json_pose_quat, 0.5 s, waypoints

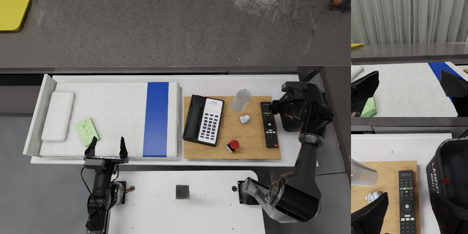R 310 -402 199, 47 -5 -88, -3 -100 4, 67. L 190 280 192, 100 -4 3, -3 -100 -4, 99. Camera 13 -9 933, 34 3 -94, -1 -100 -4
{"right": {"position": [0.310, -0.402, 0.199], "rotation": [0.023, 0.970, -0.012, 0.242], "gripper": 0.067}, "left": {"position": [0.190, 0.280, 0.192], "rotation": [0.003, -0.695, 0.027, -0.718], "gripper": 0.099}}

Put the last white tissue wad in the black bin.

{"right": {"position": [0.293, -0.293, 0.131], "rotation": [0.003, 0.959, -0.012, 0.284], "gripper": 0.076}}
